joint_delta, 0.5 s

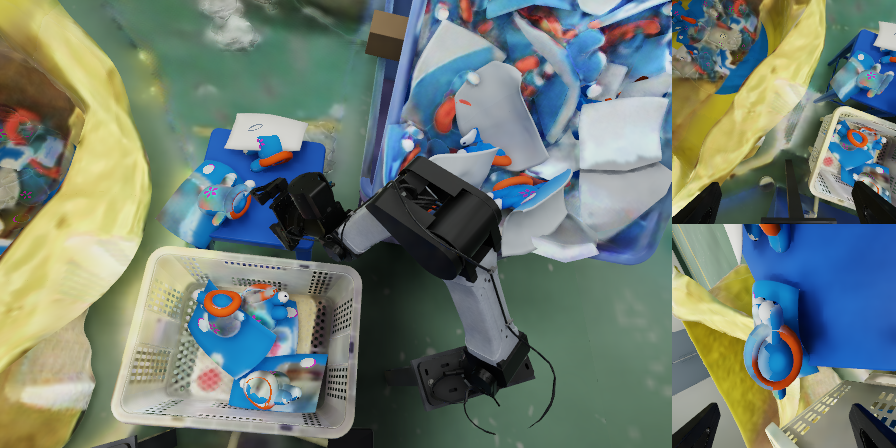R joints 33 132 54 40 -10 93, 400 -35 519, 56 57 -61, -55 -29 -78, 94. L joints 14 77 97 -84 6 10, 274 380 877, 44 0 -90, 3 -100 1, 95. Camera 53 -8 1300, 34 -19 -92, -24 -96 11

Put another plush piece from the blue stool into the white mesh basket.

R502499500516488499501
